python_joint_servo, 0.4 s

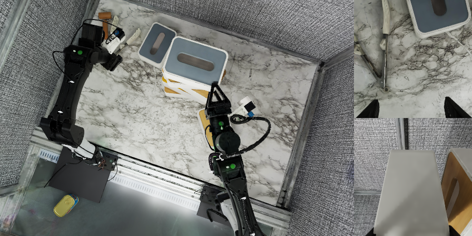R joints 34 72 66 5 5 90, 369 -85 409, 89 45 -1, -1 0 -100, 59. L joints 6 105 102 -65 9 27, 428 321 201, 38 -12 -92, -39 -92 -4, 65. Camera 167 -29 1199, 10 3 -99, 31 -95 0
right.servo_j([0.587, 1.253, 1.158, 0.089, 0.095, 1.568])
right.gripper.move(0.059)
left.servo_j([0.108, 1.839, 1.780, -1.126, 0.157, 0.478])
left.gripper.move(0.065)

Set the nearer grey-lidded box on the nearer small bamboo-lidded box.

right.servo_j([0.591, 1.241, 1.107, 0.127, 0.104, 1.575])
right.gripper.move(0.044)
left.gripper.move(0.066)
